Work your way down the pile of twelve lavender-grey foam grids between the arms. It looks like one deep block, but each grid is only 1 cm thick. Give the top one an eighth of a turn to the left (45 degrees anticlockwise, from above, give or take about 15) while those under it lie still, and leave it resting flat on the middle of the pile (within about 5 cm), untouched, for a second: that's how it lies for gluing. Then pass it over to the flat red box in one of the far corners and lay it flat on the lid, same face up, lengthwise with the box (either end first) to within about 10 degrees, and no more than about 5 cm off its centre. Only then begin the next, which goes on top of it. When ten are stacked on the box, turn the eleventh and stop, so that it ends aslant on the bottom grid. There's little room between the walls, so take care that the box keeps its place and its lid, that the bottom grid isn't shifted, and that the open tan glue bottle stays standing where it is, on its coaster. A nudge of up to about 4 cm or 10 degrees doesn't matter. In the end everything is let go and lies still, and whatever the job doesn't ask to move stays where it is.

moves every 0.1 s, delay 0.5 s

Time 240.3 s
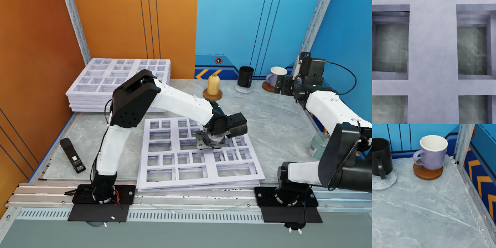C541 R605610432524538589597496476093 L523659397497584554600498509032

L481498510500474503490
L482501508500474503490
L481505506499473503490
L480510503499477503490
L481512502498482503490
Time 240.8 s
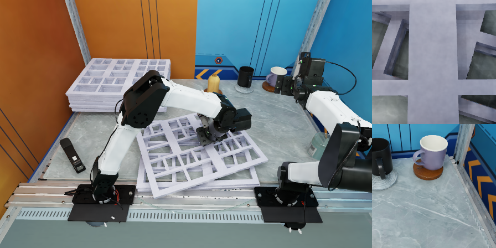C541 R605610432524538589597496476093 L522657401483585550594498535032

L483510500498488503490
L488508500498492503490
L490507500498495503490
L491507500498497503490
L491505500498498503529
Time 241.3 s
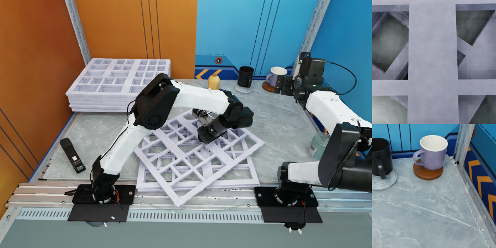C541 R605610432524538589597496476093 L519659405468584543578497563032

L491504500498498503529
L491503500498498502526
L491503500498498502500
L491504500498498503500
L491504500498498503500
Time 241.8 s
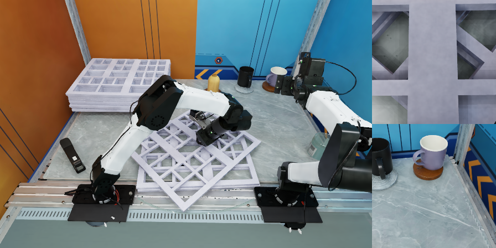C541 R605610432524538589597496476093 L518662405465584541573497568033

L491503500498498503500
L495504499498500503500
L499504497499502503500
L502504496499503502500
L503502496499503501500
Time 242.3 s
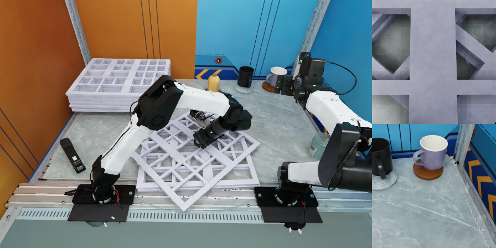C541 R605610432524538589597496476093 L518662405465584541573497569060

L503500497499503501500
L503500497
L503500497
L503500497
L503500497
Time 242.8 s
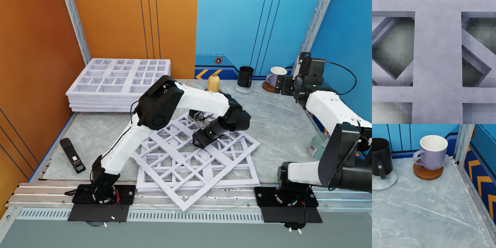C541 R605610432524538589597496476093 L517663405463584539572499569060

L502500498
L502499498
L502499498
L502499499
L501499500
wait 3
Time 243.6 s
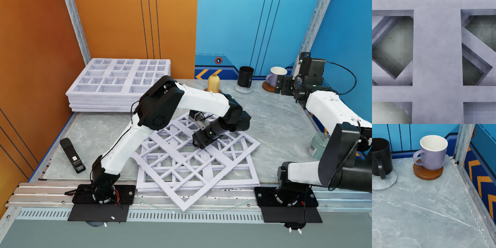C541 R605610432524538589597496476093 L517663405463584539573500568060

hold
L501499501501500499460
L501499500501500500460
L500499500501500500460
L500499501501500500469
L500499501501500500469
L500499500501500500469
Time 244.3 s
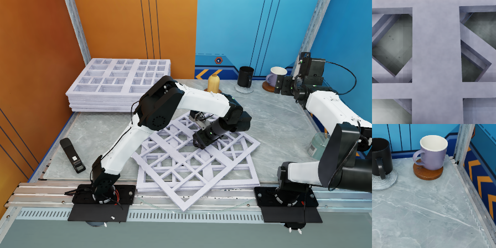C541 R605610432524538589597496476093 L517663405463584540574500568051

L500491500
L500483500
L501463500500505500490
L501445499500509500490
L501431496500515500490
L500419494501520500490
L497415497502521500490
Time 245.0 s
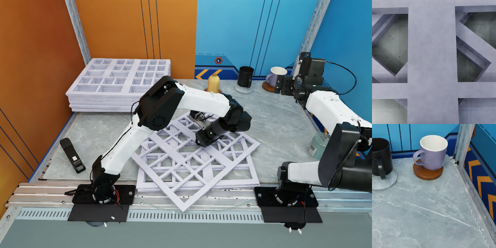C541 R605610432524538589597496476093 L517662405463584540574500568032

L493418500502520501490
L485436513501516502490
L477453522501512505490
L467471530500509507490
L463480539500505506490
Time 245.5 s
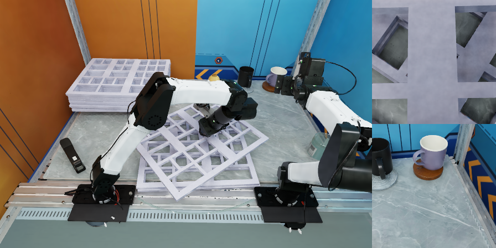C541 R605610432524538589597496476093 L520648404469585542580500559032

L464484541501505504490
L470486542502505501490
L477487542503507498490
L480488543504507496490
L480488543505507496490
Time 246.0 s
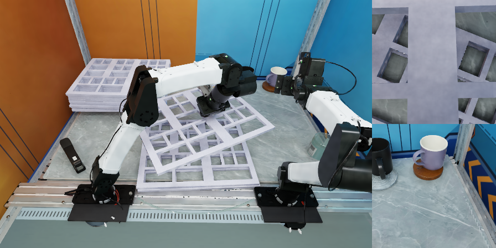C541 R605610432524538589597496476093 L520628407480585548590497543032

L481487543505508495490
L482487542504509495490
L481487542504509494490
L481487541504509494490
L481487540505510494490
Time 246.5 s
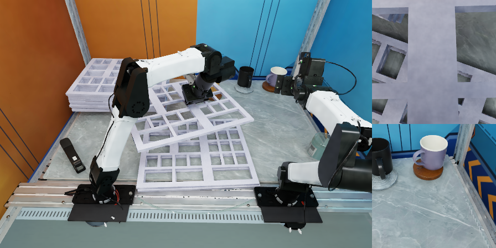C541 R605610432524538589597496476093 L507627422475585546591505540032

L481486540505510494490
L480486540505510494490
L479485540506510494490
L478485539506510494490
L478484539506511494490
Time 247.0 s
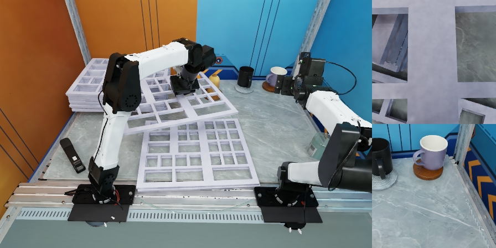C541 R605610432524538589597496476093 L495628438478586546594506533032

L479482539507511494490
L478482539507511494490
L478482540508510494490
L478482541508510494490
L477482542508510494490
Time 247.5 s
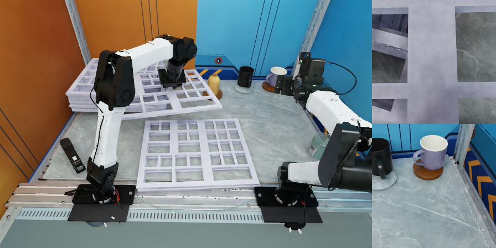C541 R605610432524538589597496476093 L483629451482587546596506526032

L477484544508511495490
L477488544508511495490
L476491542507511496490
L475490542507511496490
L474488542508511496490
